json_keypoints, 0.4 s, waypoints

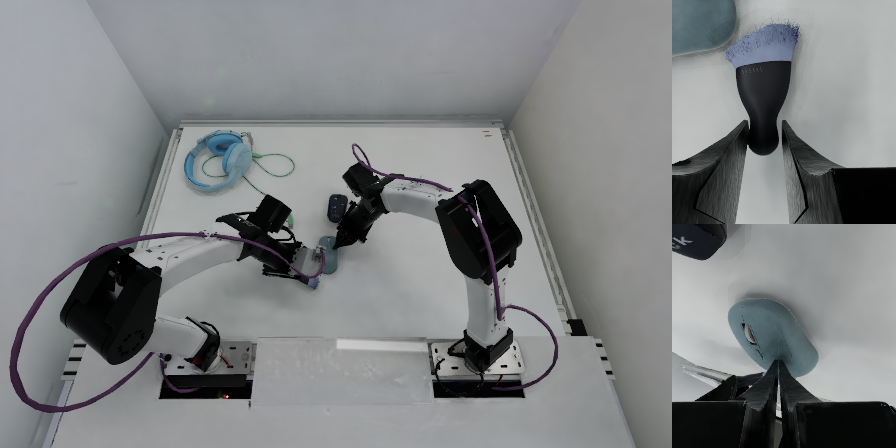R 284 10 43, -1 44 -90, -49 -79 -38, 0. L 205 124 55, -3 -51 -86, -96 25 -12, 25. Camera -110 13 856, 49 0 -87, 0 -100 0
{"right": {"points": [285.3, -42.3, 151.0, 288.8, 17.9, 46.8, 279.1, 2.1, 39.3]}, "left": {"points": [208.5, 185.2, 158.6, 183.1, 129.6, 52.9, 226.5, 118.3, 58.1]}}

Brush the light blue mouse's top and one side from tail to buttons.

{"right": {"points": [280.1, -45.0, 131.0, 281.5, 4.5, 21.2, 271.5, -11.9, 15.5]}, "left": {"points": [211.0, 186.0, 160.4, 199.3, 126.4, 56.4, 218.5, 121.4, 59.1]}}
